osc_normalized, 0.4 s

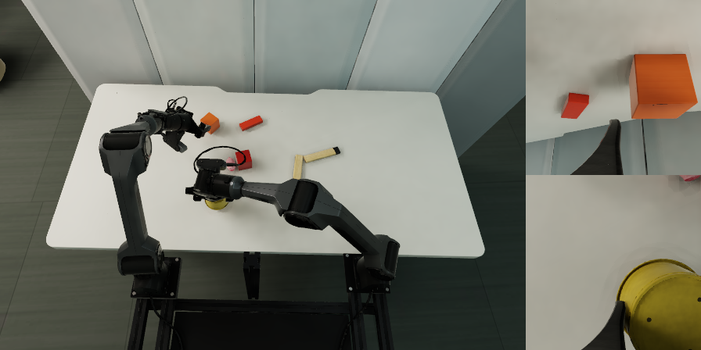R 237 147 81, 27 -1 -96, -4 -100 0, 70. L 520 221 84, 54 -46 -71, 65 76 0, 81. Camera -189 25 1021, 47 -3 -88, -2 -100 2

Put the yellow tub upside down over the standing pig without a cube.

[-0.002, -0.008, -0.103, 0.003, -0.002, 0.001, -0.14, 0.000, 0.000, 0.000, -0.006, 0.005, 0.007, -0.60]
